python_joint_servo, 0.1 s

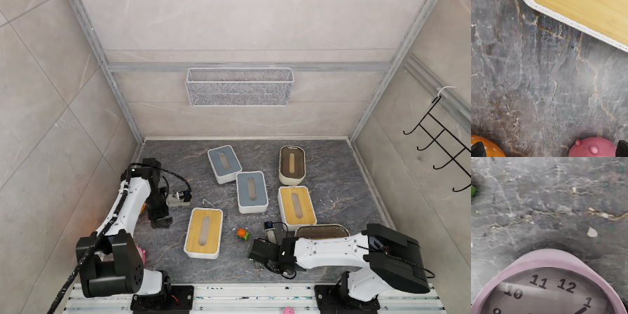R joints 73 90 42 -31 21 61, 139 -63 23, 40 6 -92, 15 -99 0, 93. L joints 5 82 65 -71 2 77, 243 319 132, 4 -4 -100, -94 -33 -3, 94. Camera -121 62 881, 65 0 -76, 0 -100 0
right.servo_j([1.278, 1.562, 0.734, -0.549, 0.371, 1.065])
right.gripper.move(0.093)
left.servo_j([0.090, 1.426, 1.137, -1.236, 0.036, 1.348])
left.gripper.move(0.094)

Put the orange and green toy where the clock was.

right.servo_j([1.285, 1.555, 0.736, -0.576, 0.377, 1.058])
right.gripper.move(0.094)
left.servo_j([0.098, 1.420, 1.151, -1.252, 0.051, 1.342])
